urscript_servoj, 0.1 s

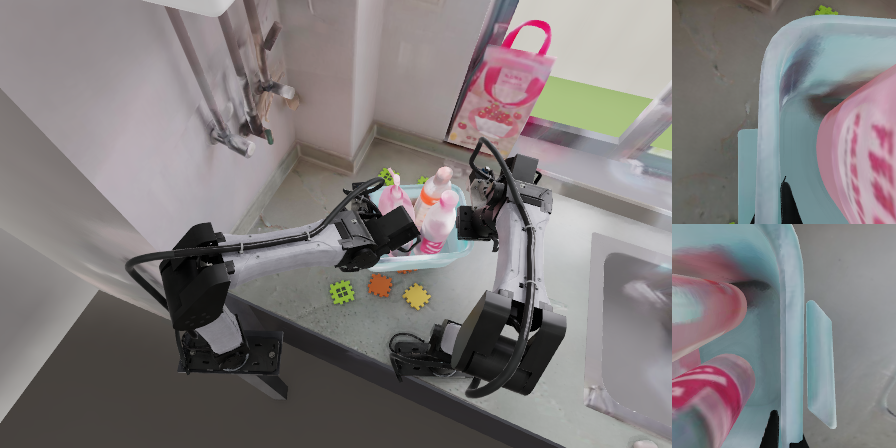R joints -20 71 59 -63 -12 -18, 250 -277 143, 33 12 -94, 3 -99 -12, 3. L joints -64 93 70 -45 -34 -63, 242 -55 138, 64 -4 -77, 7 -99 10, 3. Camera -163 -14 874, 50 2 -87, 3 -100 -1
servoj([-0.3439, 1.2447, 1.0381, -1.0936, -0.2176, -0.3172]) # right
rq_move(246) # right
servoj([-1.1187, 1.6222, 1.2214, -0.7934, -0.5865, -1.1004]) # left
rq_move(246) # left

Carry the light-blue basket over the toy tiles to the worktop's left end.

servoj([-0.1736, 1.2648, 1.1106, -1.0305, -0.2510, -0.2501]) # right
rq_move(255) # right
servoj([-1.0821, 1.4750, 1.1341, -0.8261, -0.7185, -1.1373]) # left
rq_move(255) # left
